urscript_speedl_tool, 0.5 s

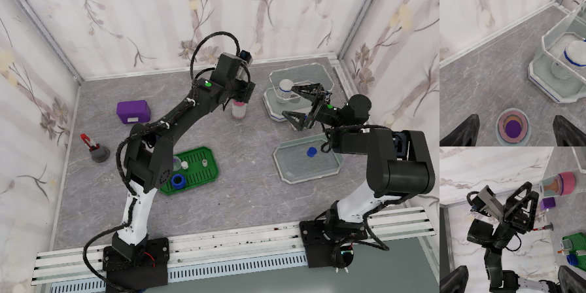R 203 650 494, -92 -3 40, -11 98 -19, 96. L 60 696 606, 42 63 65, 84 0 -54, 76. Camera 872, -2 89 47, 100 2 0

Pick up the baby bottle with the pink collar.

speedl(in_tool([0.000, 0.000, 0.000, 0.00, 0.00, 0.00]), a=5) # right
rq_move(0) # right
speedl(in_tool([-0.063, -0.001, 0.053, 0.01, 0.00, 0.01]), a=5) # left
rq_move(54) # left
